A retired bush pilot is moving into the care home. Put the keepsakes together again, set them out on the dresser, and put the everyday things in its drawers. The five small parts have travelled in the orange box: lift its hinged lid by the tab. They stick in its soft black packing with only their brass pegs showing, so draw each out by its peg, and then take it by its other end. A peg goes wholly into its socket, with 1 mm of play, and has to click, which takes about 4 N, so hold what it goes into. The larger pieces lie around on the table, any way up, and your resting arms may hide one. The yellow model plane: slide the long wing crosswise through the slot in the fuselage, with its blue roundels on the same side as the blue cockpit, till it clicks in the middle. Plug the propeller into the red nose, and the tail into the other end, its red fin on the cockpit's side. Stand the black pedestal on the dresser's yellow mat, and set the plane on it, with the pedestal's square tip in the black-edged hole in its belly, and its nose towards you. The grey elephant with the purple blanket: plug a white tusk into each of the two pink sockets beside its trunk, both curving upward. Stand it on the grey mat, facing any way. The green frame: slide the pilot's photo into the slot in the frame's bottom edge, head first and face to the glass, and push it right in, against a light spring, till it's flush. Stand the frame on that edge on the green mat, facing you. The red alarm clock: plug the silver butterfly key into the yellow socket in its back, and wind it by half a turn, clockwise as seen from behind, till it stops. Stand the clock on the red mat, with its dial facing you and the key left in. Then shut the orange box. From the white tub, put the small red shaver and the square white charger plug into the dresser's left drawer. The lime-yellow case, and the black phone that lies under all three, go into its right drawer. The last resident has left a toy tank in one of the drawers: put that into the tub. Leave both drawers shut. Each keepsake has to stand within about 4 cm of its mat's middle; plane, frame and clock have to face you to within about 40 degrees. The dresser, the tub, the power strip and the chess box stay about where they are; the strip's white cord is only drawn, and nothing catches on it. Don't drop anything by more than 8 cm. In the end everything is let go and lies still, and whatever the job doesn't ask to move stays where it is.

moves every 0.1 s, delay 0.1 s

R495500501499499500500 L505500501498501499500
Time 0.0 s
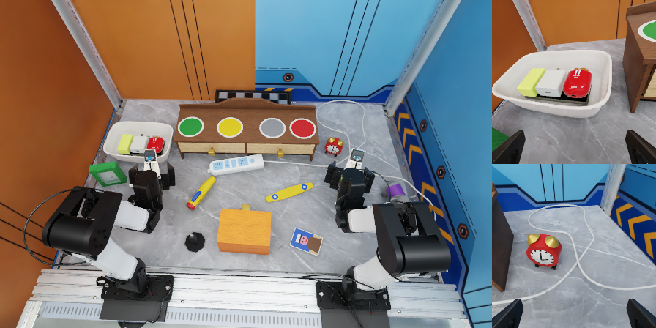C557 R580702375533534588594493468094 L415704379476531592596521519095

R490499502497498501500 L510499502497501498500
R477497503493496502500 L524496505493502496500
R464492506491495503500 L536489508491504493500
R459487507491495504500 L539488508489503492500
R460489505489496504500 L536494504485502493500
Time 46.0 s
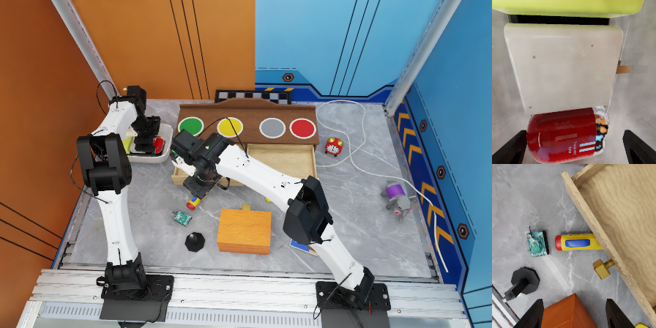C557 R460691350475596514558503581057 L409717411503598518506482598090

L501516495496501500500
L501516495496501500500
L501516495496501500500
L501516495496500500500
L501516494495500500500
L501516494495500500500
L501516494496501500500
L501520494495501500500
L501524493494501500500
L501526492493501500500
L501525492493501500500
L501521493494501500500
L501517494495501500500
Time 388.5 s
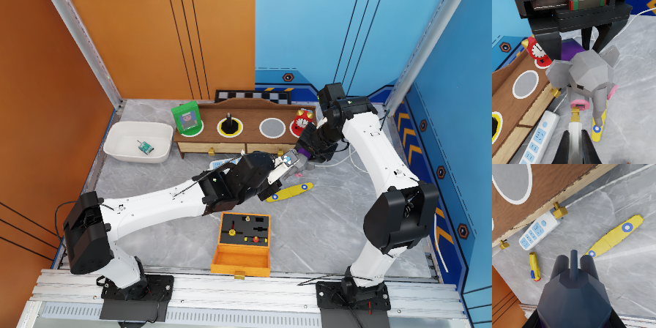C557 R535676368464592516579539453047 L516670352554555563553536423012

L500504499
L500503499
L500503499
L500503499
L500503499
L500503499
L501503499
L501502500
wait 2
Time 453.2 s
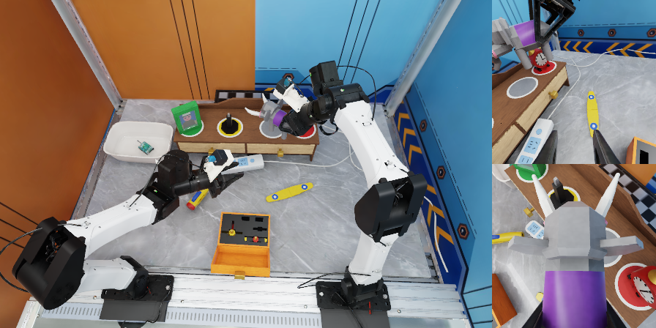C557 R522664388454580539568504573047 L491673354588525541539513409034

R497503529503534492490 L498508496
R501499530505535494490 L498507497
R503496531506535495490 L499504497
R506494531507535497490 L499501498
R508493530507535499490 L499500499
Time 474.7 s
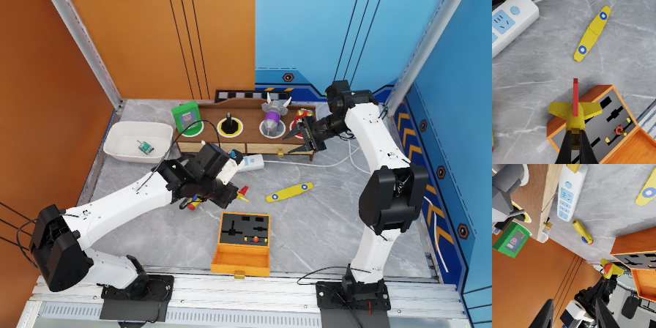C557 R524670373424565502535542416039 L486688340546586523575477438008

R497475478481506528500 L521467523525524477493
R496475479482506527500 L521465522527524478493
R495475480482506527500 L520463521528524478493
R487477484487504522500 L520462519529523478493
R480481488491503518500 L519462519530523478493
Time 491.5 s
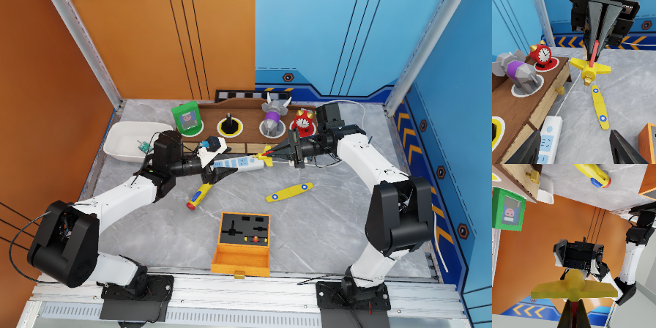C557 R509667363404528497510524403005 L485675363589531534531512406065

L469539489480483513500
L468538488479483513500
L467538487479482512500
L465540485479482512500
L465540483479482513500
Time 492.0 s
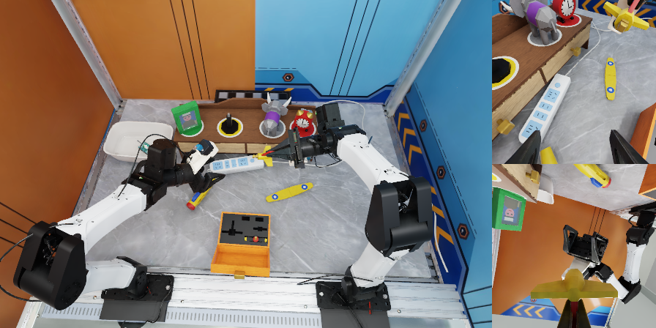C557 R509667363404528497510524403005 L473685362573551546553501415065

L465539482479482513500
L464537481480482513500
L463537480480482512500
L464536479480483512500
L474529482484488509500
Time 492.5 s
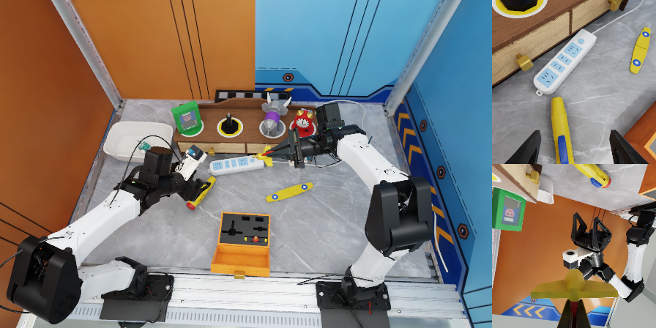C557 R509667364404528497510524403005 L460693359553568551572497430065

L480528484486490507500
L484526487488492506500
L486526488489493505500
L491521490491496504500
L497522492492499502500
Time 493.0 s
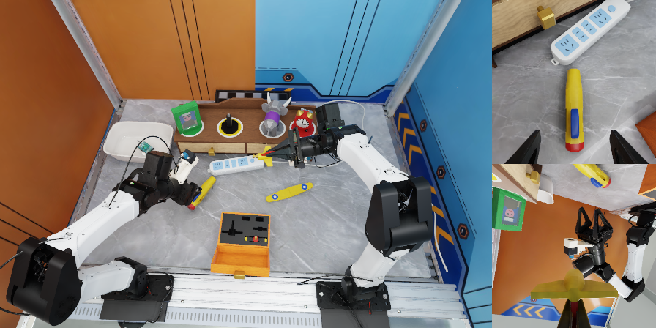C557 R509667364404528497510524403005 L451700356536579549583497445065

L501522495493500501500
L503522496494501501500
L505519498496502500500
L507516500497503499500
L507516500497503499500
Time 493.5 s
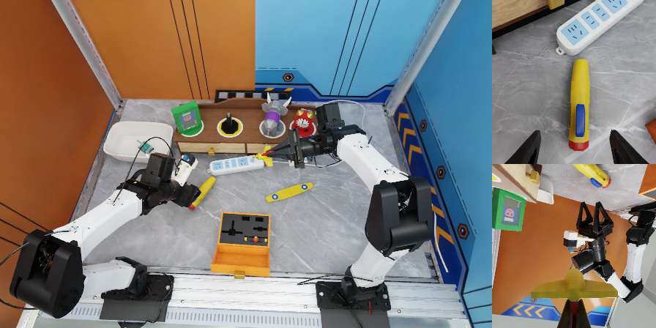C557 R509667364404528497510524403005 L450705356531582547586497448065

L508514499497503499500
L507513497497504499500
L506511496497504499500
L506510495497504499500
L506510495497504499500
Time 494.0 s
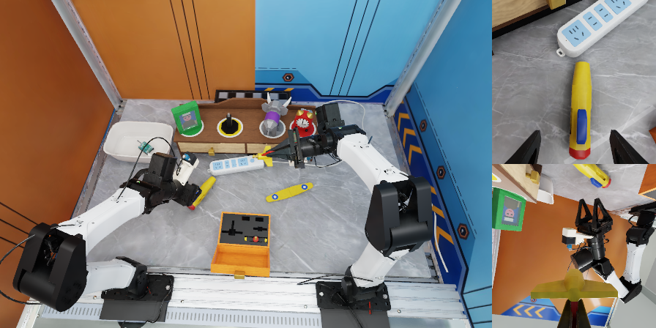C557 R509667364404528497510524403005 L450707357531582548586497449065

L506510494497504499500
L506511494497504500500
L506511494497504500500
L506510494497504500500
L506510494496504499500
L506511493496504499500
L506510493496504499500
L506510493496504499500
L506510493496504499500
L506510493496504499500
L506510494496504500500
L506510494496504500500
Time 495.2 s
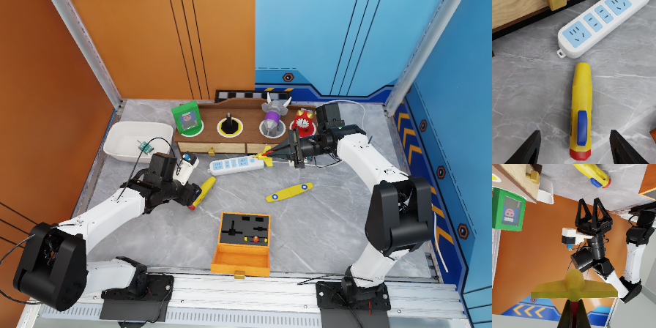C557 R509667364404528497510524403005 L450707358531582548586497449065

L505509494497504499500
L505506494498504499500
L505506495498504499500
L505505495498504499500
L505504495498504499500
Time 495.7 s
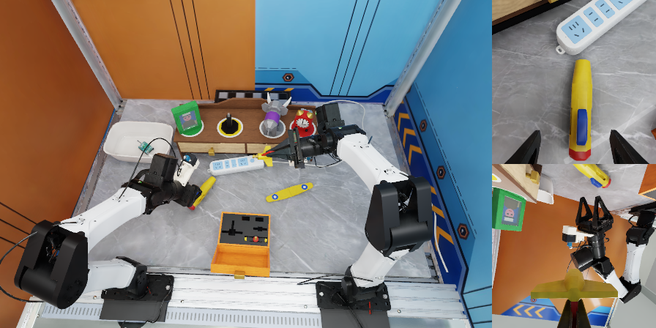C557 R509667364404528497510524403005 L450708357531583547586497449065

L505504496498503499500
L505504496498503499500
L505505495498504499500
L505504496498504499500
L505505495498504499500
L506506497499503499500
L507508498499503500500
L510515502501504501500
L513522506502504503500
L513527509502503503500
L513526512503502502500
L510516511503502500500
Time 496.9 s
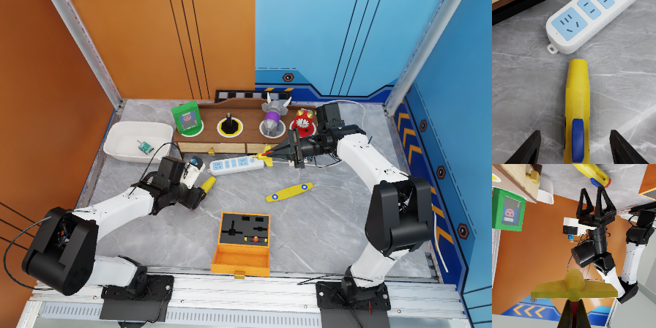C557 R509667364404528497510524403005 L453715358530584546585499447065

L510513511503502499500
L510511510502502498500
L510514508
L509512505
L509509504
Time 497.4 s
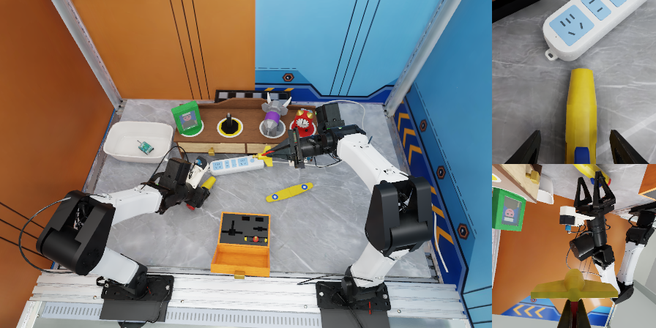C557 R509668364404528497510524403005 L455720362529583548585501447065

L509508504
L509510504
L509511504
L508508503
L508505503
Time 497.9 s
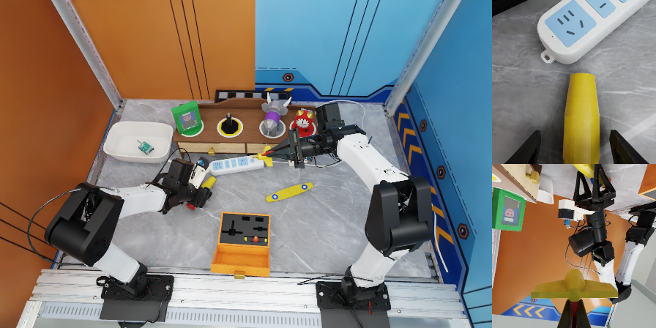C557 R509668363404528497510524403005 L456723364529583548585501447065

L507503502
L507503501
L506503500
L506503500
L506503500
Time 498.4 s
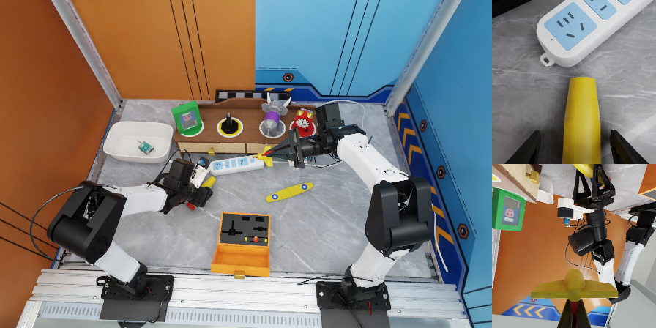C557 R509668363404528497510524403005 L457724364530582549585501447065

L506503499
L506503499
L506503500
L506503499
L506503499
L506503500
L506503500
L506503499
L506502500
L506502500
L506502499
L506502499
L506502500
L506502500
L506502499
L506502500
L506502500
L506502500
L506502500
L506502500
L505502500
L504500500
L502500500
L502500500
L502500500
R501500500501501498497 L502500500500501500460
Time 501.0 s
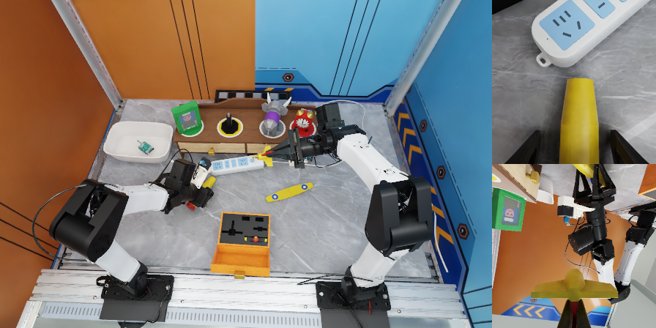C557 R509668363404528497510524403005 L457724365530582548585501447065

R503500500502501497497 L502500500500501500460
R509498498508501492497 L502500500500501500460
R515495497513501487497 L501501498499501500470
R520489496519500482497 L501501499499501500470
R526483497524499480497 L501501499499501500470
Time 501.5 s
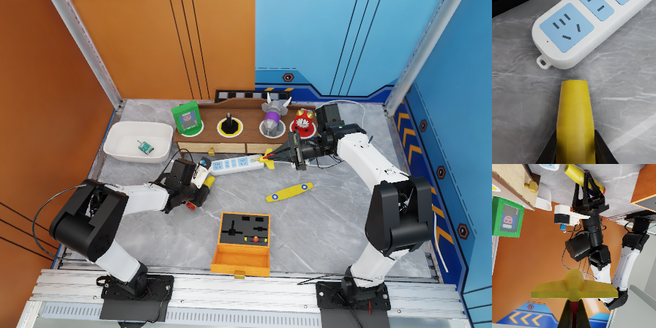C557 R511670362406535498512525404005 L457724365530582549585501447031

R530481495525498479497 L501499499
R532482493524497478497 L501498498
R518489491520497481497 L501487498
R504494490516497484497 L502477498
R488499490511498489497 L507466498503505500490
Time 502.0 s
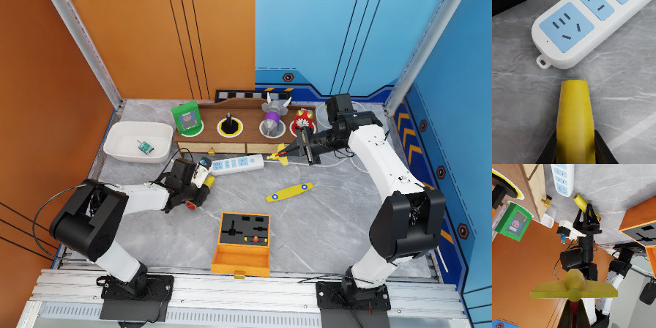C557 R518666362416555506521542412005 L457724365529583548585501447031

R477502491508499493497 L512457499507509500490
R480502495506500496497 L518457498511515501490
R488498501506502498497 L522460497513519502490
R496492506507503499497 L525461496515522503490
R500491506507503500497 L528460496516524502490
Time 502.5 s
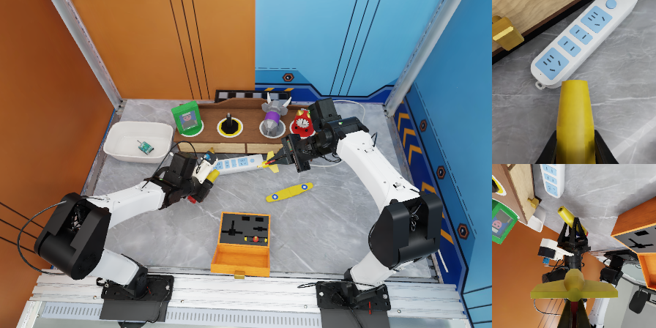C557 R511669357420561503529542414005 L462712365534579551579506438031

R501490504506502500497 L530456497518525501490
R502490503506502500497 L531454498519525501490
R502489502506501500497 L531453496519525501490
R502490502506501500497 L531452496520525501490
R502490502506501500497 L530454495520524500490
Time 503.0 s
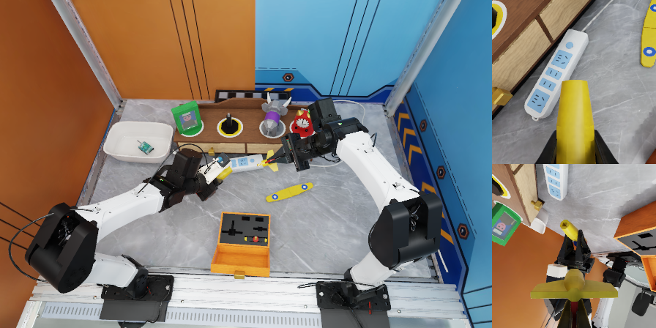C557 R511669359421561505527543414005 L473699363548570553556523420031

R502490501506501499497 L527457494518521500490
R502490501506501499497 L523462495516518499490
R502490501506501500497 L516468497513513498490
R502489502506501500497 L514470498512511498490
R502489501506501500497 L513471498511510497490
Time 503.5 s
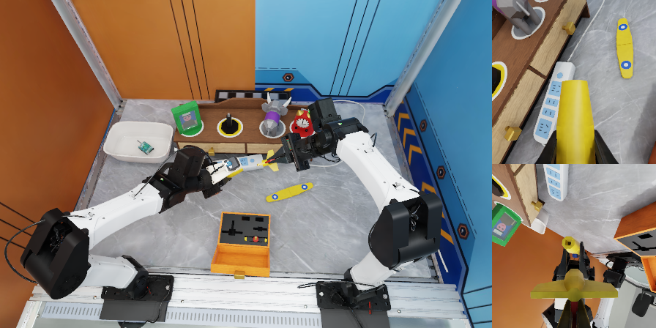C557 R511669359421561505527543414005 L480691361557564552538536415031

R502489501506501500497 L515469498511510497490
R502489501506501500497 L514469499511510496490
R502489501506501500497 L513469499510509496490
R502489501506501500497 L512470499510508496490
R502491501505501500497 L511472499509507495490
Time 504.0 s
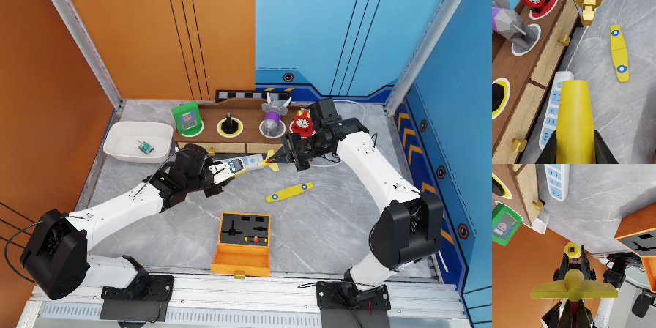C557 R511668359421561507527544414005 L483688360560561551531541414031

R501495502503501500497 L510473498509507495490
R500499502 L510473498509507495490
R500501502 L509473499508506495490
L508474500507505495490
L507475501507504495490
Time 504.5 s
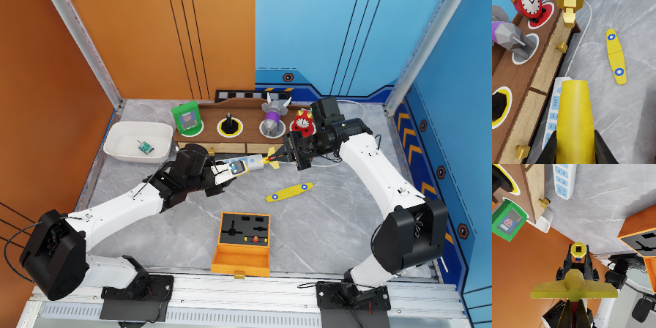C557 R511666359421560509526547416005 L485686359562560550527544414031

L506476500506503495490
L506478500506503495490
L506478500506503495490
L505478500506503495490
L505478500506503495490
L505478500506503495490
L505478500506503495490
L505478500506503495490
L505480501505502495490
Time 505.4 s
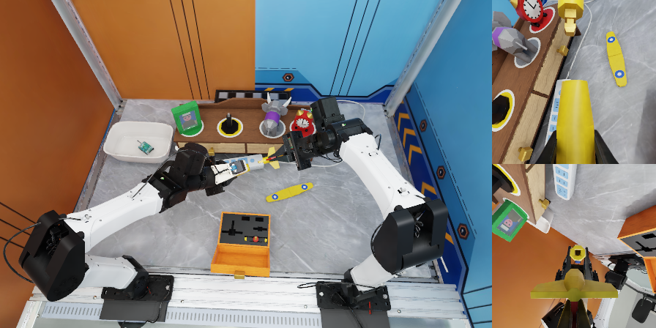C557 R511666359421561509526547416005 L485684359564558550526545415031

L504486501504502496490
L503493501
L501498501
hold
hold
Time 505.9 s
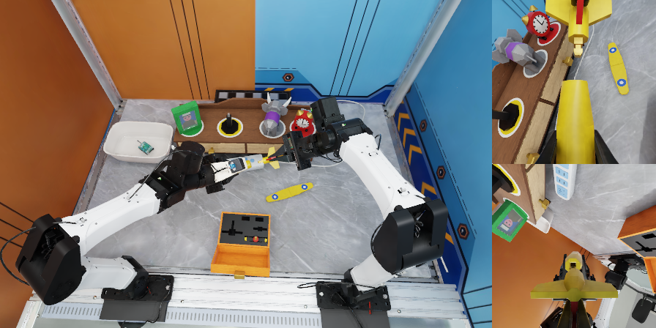C557 R511666359421561509526547416005 L487680359567554551526548416031

hold
R495502501499499500497
R487505502497497500497
R484505503497496501497
R487502502498496501497
R493498500
R497495499
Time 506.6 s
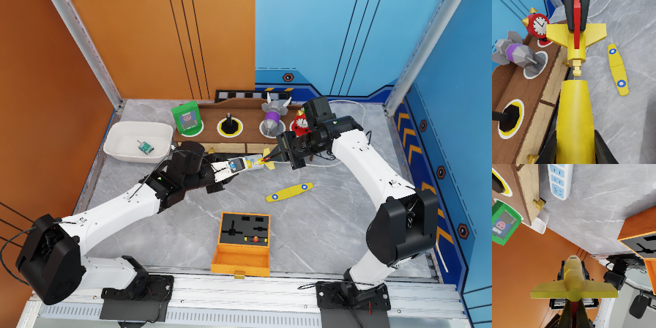C557 R508669360421561505529544415005 L487680359567553551526548416031

R498495498
R498496498
R498496497
R498496497
R498496497
R498496498
R498496498
R498496497
R498497497
R498497497
R498497497
R498497497
R498497497
R498497497
R498497497
R499498498
R499499498
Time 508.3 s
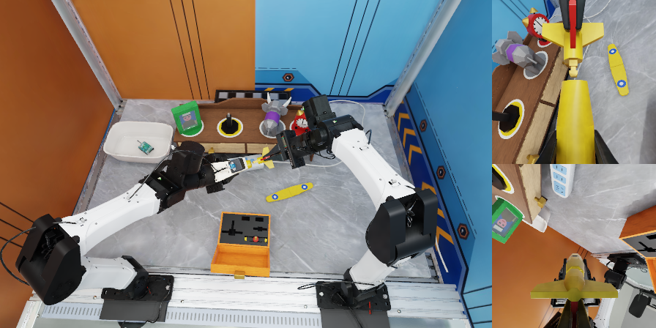C557 R507668360420560505529545415005 L487680359567553551526548416031

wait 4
R500500499
R499500498501500500497
R499500498
hold
hold
hold
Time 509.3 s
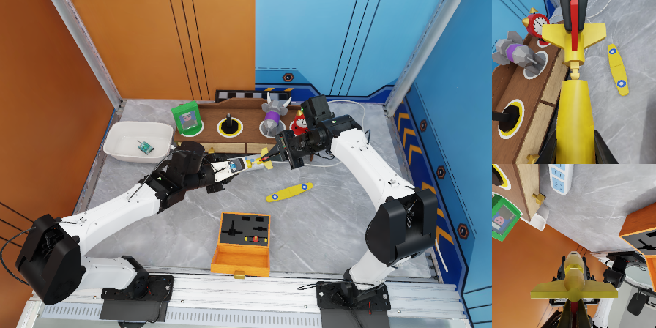C557 R507668359420560504529545416005 L487680359567553551526548416031

hold
hold
R500500499
R499499499
R497499499
R495500499
